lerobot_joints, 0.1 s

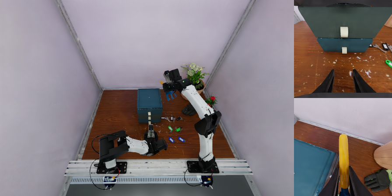R joints 26 119 130 -56 3 4, 503 -82 272, 66 24 -72, 33 -94 -1, 18. L joints -73 100 43 -6 -62 -60, 234 44 53, 90 5 -42, 5 -100 -1, 44. Camera -115 65 867, 65 0 -76, 0 -100 -1
{"right_j1.pos": 26.2, "right_j2.pos": 118.8, "right_j3.pos": 130.3, "right_j4.pos": -56.2, "right_j5.pos": 3.1, "right_j6.pos": 4.4, "right_grip.pos": 20, "left_j1.pos": -73.4, "left_j2.pos": 100.0, "left_j3.pos": 43.3, "left_j4.pos": -6.3, "left_j5.pos": -62.3, "left_j6.pos": -59.5, "left_grip.pos": 48}

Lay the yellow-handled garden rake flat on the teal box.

{"right_j1.pos": 32.4, "right_j2.pos": 123.9, "right_j3.pos": 141.5, "right_j4.pos": -64.6, "right_j5.pos": -1.6, "right_j6.pos": -0.4, "right_grip.pos": 6, "left_j1.pos": -73.4, "left_j2.pos": 100.0, "left_j3.pos": 43.3, "left_j4.pos": -6.3, "left_j5.pos": -62.3, "left_j6.pos": -59.5, "left_grip.pos": 49}
